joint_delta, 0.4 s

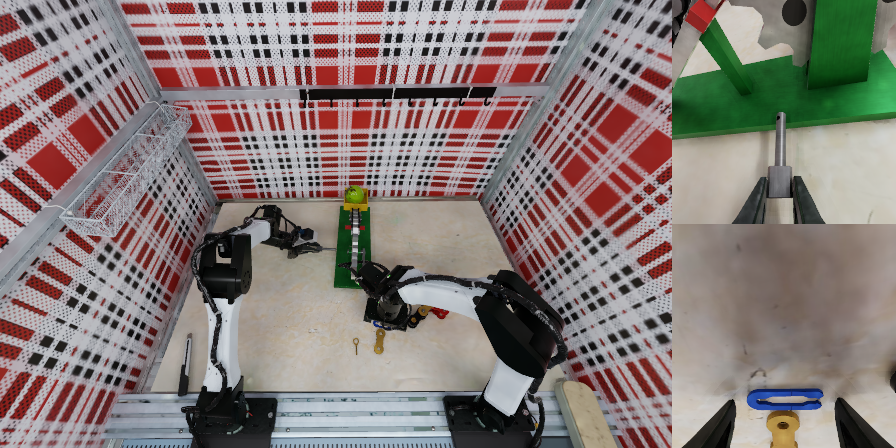R joints 45 107 64 -47 0 61, 222 -82 20, -1 0 -100, -26 -96 0, 70. L joints -3 138 100 -37 60 90, 474 128 47, 6 -87 -48, -97 7 -25, 18. Camera -50 52 806, 64 0 -77, -1 -100 -1

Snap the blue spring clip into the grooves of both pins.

R505503497505500494501 L500500500500500500485
